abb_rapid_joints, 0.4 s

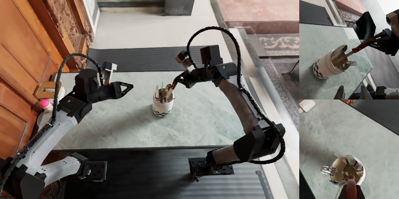R joints 13 84 85 -54 -30 -17, 339 -146 277, 40 61 -69, 70 -69 -20, 12. L joints -27 65 58 -17 31 -37, 279 72 307, 47 -82 -34, -43 -55 72, 23. Camera -132 10 892, 51 -3 -86, -4 -100 1
T_ROB_R: MoveAbsJ [13.0,83.7,84.5,-53.7,-30.0,-17.3], vmax, fine, tool0;
T_ROB_R: g_MoveTo 12.0;
T_ROB_L: MoveAbsJ [-26.8,64.7,57.8,-16.7,31.3,-36.7], vmax, fine, tool0;
T_ROB_L: g_MoveTo 23.2;

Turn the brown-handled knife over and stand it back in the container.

T_ROB_R: MoveAbsJ [15.6,84.9,75.6,-46.0,-32.6,-32.1], vmax, fine, tool0;
T_ROB_R: g_MoveTo 0.0;
T_ROB_L: MoveAbsJ [-26.8,64.8,57.8,-16.9,31.4,-36.6], vmax, fine, tool0;
T_ROB_L: g_MoveTo 23.6;
